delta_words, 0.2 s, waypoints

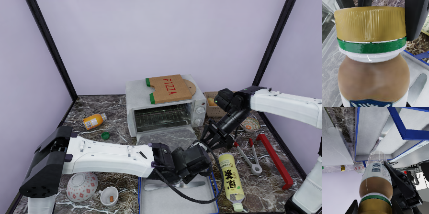R 153 523 378, -69 64 -35, 32 -17 -93, 38. L 88 572 344, 32 72 62, 67 29 -68, 50. Camera 684, -1 66 75, 100 2 0

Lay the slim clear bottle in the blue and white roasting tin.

R right 4 up 7 away 2 tipnear 3 cw 1 tipleft 1 close 2 L left 4 down 4 near 3 tipnear 1 cw 1 tipleft 2 close 41
